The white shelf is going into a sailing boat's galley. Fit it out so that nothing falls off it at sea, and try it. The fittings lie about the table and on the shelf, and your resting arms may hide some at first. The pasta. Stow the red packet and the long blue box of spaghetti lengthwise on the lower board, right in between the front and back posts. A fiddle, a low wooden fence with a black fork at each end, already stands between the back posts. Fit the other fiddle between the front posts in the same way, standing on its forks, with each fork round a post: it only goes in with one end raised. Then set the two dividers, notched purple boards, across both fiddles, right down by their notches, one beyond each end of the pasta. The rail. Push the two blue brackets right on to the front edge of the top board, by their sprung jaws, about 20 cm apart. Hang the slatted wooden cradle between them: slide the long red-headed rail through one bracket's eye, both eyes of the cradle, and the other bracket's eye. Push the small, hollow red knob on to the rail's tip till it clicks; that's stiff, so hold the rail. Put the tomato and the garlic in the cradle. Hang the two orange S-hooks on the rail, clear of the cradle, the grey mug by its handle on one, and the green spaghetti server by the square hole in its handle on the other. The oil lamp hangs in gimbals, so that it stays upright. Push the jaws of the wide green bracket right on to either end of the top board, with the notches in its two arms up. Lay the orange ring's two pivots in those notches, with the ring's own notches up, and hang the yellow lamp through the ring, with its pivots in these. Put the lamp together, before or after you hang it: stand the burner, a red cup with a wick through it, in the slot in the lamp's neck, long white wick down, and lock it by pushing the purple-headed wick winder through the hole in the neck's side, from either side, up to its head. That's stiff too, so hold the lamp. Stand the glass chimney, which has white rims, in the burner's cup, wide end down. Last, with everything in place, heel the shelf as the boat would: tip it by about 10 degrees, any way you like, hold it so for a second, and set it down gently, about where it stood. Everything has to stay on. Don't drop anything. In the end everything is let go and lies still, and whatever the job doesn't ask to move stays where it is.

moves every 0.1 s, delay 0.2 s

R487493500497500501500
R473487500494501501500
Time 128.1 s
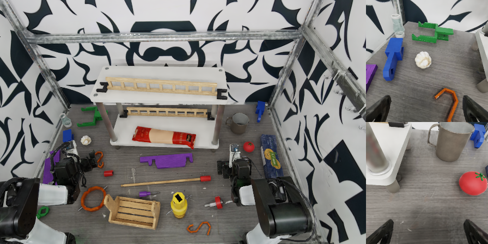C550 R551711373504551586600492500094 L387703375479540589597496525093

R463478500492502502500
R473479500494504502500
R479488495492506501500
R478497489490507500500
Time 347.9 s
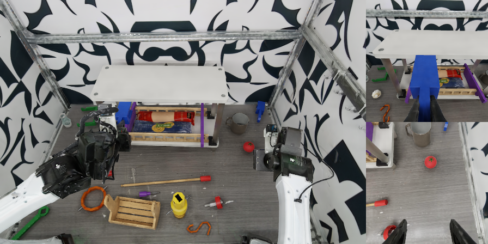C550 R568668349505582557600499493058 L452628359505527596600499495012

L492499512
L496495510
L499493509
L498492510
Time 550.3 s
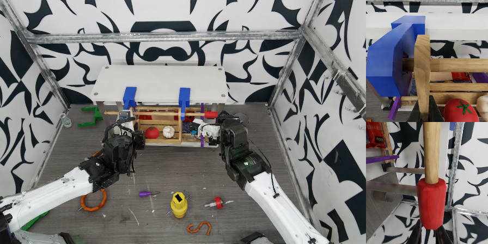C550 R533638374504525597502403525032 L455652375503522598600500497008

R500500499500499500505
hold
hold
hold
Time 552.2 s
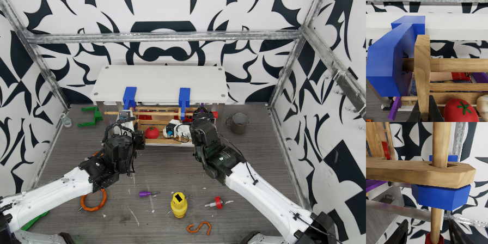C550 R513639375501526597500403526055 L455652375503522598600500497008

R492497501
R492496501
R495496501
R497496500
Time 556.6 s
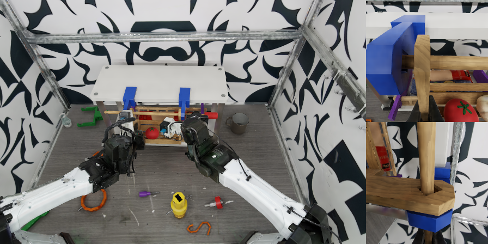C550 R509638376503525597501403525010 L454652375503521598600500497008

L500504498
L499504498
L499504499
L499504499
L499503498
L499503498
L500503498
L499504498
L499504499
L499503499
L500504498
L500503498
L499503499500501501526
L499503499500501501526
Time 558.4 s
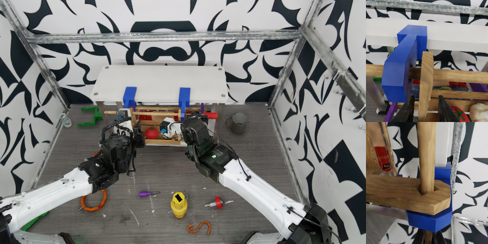C550 R509638376503526597502403526010 L455648375504516599600493497032

L498519497494501509500
L498519497494501510500
L498520497494501510500
L498520497494501510500
L497520497494501510500
L498520497494501510500
L498520497494501510500
L498520497494501510500
L497520497494501510500
L497520498494501510500
L498519497494501509500
L499518497494501509500
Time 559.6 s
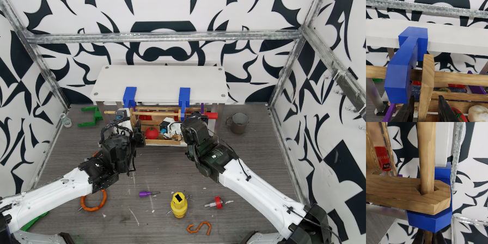C550 R509638376503526597502403526010 L455648375504516599600492497032

L498518497494501509500
L498518498494501509500
L498518498494501509500
L499518497494501509500
L499518497494501509500
L498518497494501509500
L498517498495501509500
L498517498495501509500
L498517497495501509500
L497514484495502509500
L496511470495502509500
L494507459495501509500
L495505455495501509500
L491513460494503511500
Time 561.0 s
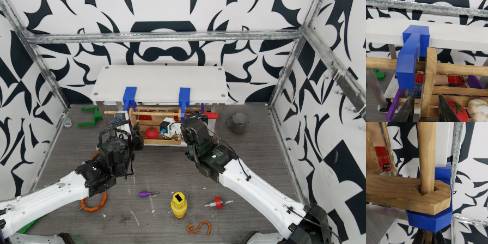C550 R509638376503526597501403526010 L454646369506515599600492495032

L487522466493505513500
L482534478492512515500
L481540487491518516500
L482546493491525517505
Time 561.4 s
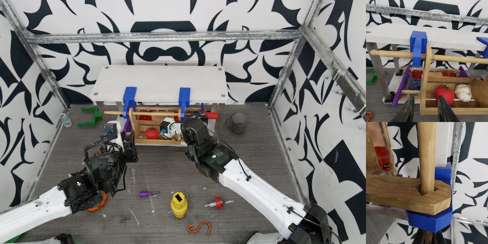C550 R509638376503526597501403526010 L451644357511514598599491490032

L486549496491529518505
L492554495490534518505
L496556495490537517500
L498558494490537516500
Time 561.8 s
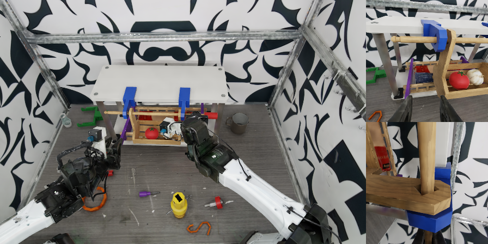C550 R509638376503526597501403526010 L439652358525518595597497476038

L500558492490538514500
L508547489492534511500
L507546489493533509500
L503546490494533508500
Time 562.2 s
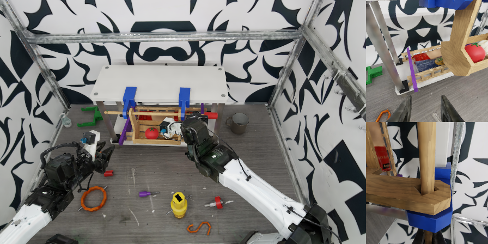C550 R509638376503526597501403526010 L430665360542529586589504456039

L499544491494529507500
L496544491495529506505
L498542489496531505505
L498538489496529504500
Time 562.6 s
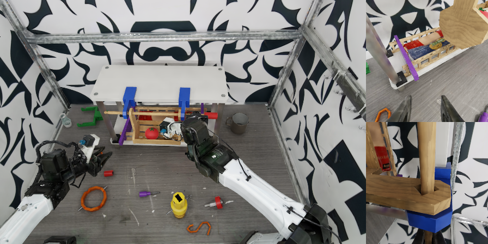C550 R509638376503526597501403526010 L426676361556537574578506438041

L495536490496529504500
L494534489498530503500
L495531488497527502500
L495534483495526500500
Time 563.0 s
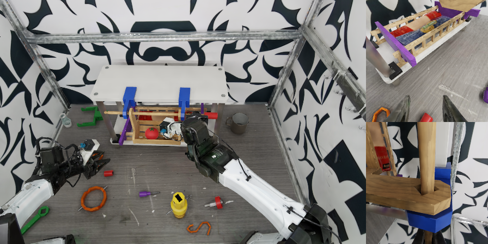C550 R509638376503526597501403526010 L420688364567544560563507423043

L498531480495526499500
L497529480494524498500
L502521478494519496500
L505516475494517495500
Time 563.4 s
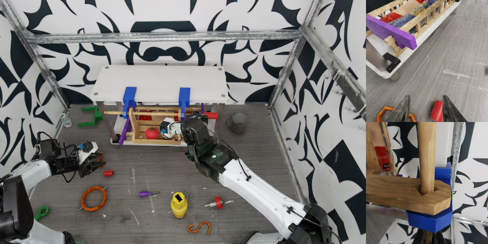C550 R509638376503526597501403526010 L414698365574550545547510412043

L506512476494515494500
L504511479493513493500
L505510479492511492500
L506508479491509492500
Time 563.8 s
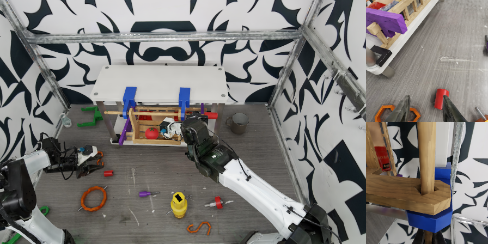C550 R509638376503526597501403526010 L412703365577553535534512407043

L506507480491508492500
L506507481491508492500
L505508481490507492500
L506507481490506492500
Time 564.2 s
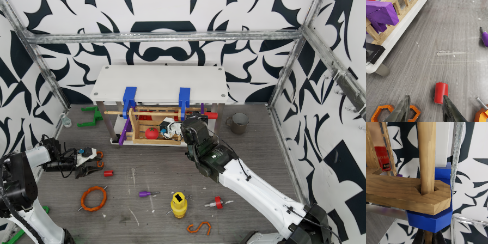C550 R509638376503526597501403526010 L411706364579554530527513405043

L507504480490504493500
L508502481490503493500
L508501482490502492500
L508500482490501492500
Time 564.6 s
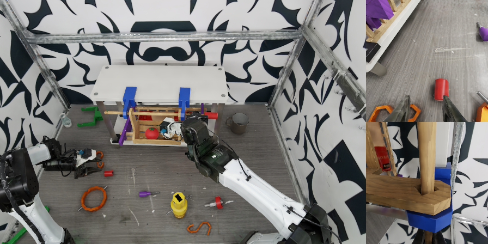C550 R509638376503526597501403526010 L410707364580554527524513404043

L508500482489501492500
L508501483489501492500
L508501483489501492500
L508501483489501492500
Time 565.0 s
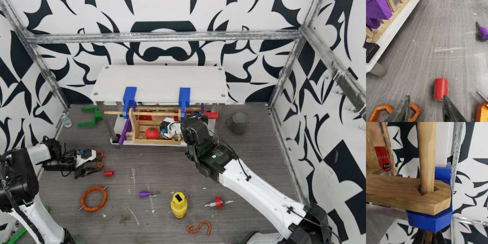C550 R509638376503526597501403526010 L410707364580554526523513404043

L508501483489501492500
L508501482489501492500
L508501483489501492500
L508501483489501492500
L508501483489501492500
L510505482489501492500
L511507482489501492500
L512508483490500492500
